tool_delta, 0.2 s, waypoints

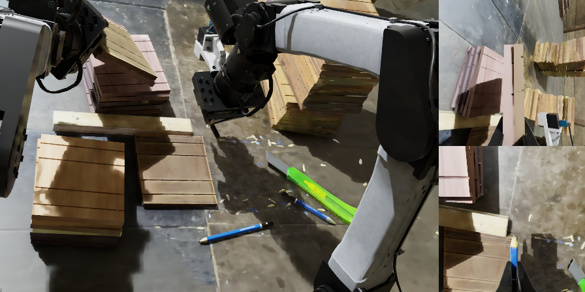R 182 666 671, -7 97 22, 93 -2 36, 7. L -19 579 699, 39 51 77, 45 -83 33, 16. Camera 738, 21 72 66, 96 -28 0

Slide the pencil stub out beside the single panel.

R488516475502509499493 L510528520483494504484
